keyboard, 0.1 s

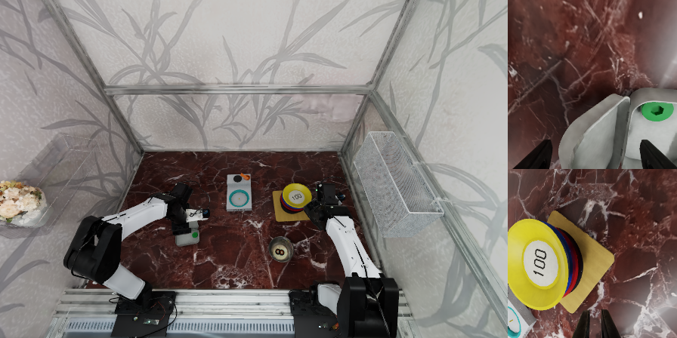R 229 785 402, 1 88 48, 57 39 -72, 12. L -302 867 399, -4 99 17, 20 17 -97, 76. Camera 905, -1 78 63, 100 1 0

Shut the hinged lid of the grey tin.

R> x1 L> f1 s1 x4
